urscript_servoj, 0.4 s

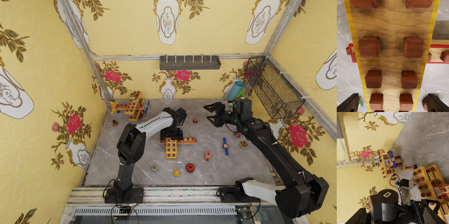R joints 14 68 65 -26 -26 73, 334 -142 314, 65 62 -44, -28 -35 -90, 64. L joints -42 115 97 -71 0 -41, 287 49 107, -1 0 -100, 0 -100 0, 79. Camera -141 58 882, 65 1 -76, 0 -100 -2
servoj([0.2506, 1.1826, 1.1318, -0.4588, -0.4564, 1.2730]) # right
rq_move(70) # right
servoj([-0.7330, 2.0150, 1.6870, -1.2450, 0.0047, -0.7217]) # left
rq_move(27) # left

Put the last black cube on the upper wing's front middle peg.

servoj([0.1900, 1.2565, 1.0975, -0.5321, -0.2804, 1.2548]) # right
rq_move(72) # right
servoj([-0.7333, 2.0087, 1.8045, -1.3734, 0.0054, -0.7190]) # left
rq_move(28) # left
